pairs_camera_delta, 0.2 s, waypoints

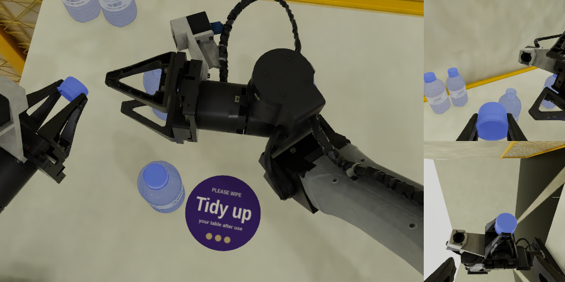R -101 -53 503, -99 -12 4, 0 30 96, 80. L -172 -53 522, 55 -77 31, 83 53 -17, 30. Camera 701, 0 -29 -96

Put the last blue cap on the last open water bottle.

R: position x=+0 y=+0 z=+0 rotation rx=-0.4 ry=+0.1 rz=-0.2 | L: position x=+0 y=-3 z=-16 rotation rx=+3.3 ry=+1.6 rz=+0.4 grip=-30
